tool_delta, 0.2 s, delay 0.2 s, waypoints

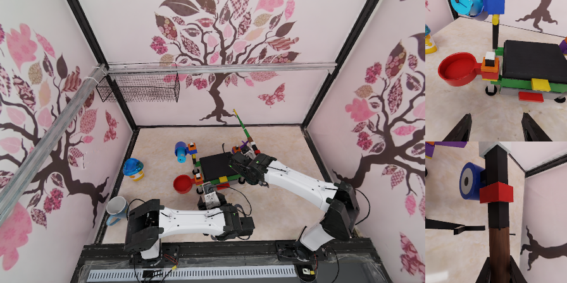R 222 686 427, 47 63 62, 70 -69 17, 20. L -22 710 299, -28 47 84, 94 -3 34, 56. Camera 888, -1 77 64, 100 1 0

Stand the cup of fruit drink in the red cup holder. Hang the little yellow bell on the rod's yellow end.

R489485512497497498480 L514432526504497500501
